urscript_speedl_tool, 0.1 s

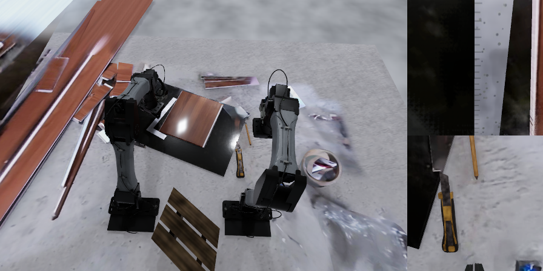R 240 742 413, 0 99 16, 100 0 -2, 3. L -225 898 609, 0 100 1, 87 1 -50, 47. Camera 943, 2 88 48, 100 -2 0

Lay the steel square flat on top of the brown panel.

speedl(in_tool([0.000, 0.000, 0.000, 0.00, 0.00, 0.00]), a=5) # right
rq_move(245) # right
speedl(in_tool([0.003, -0.003, 0.023, 0.04, -0.02, 0.00]), a=5) # left
rq_move(123) # left
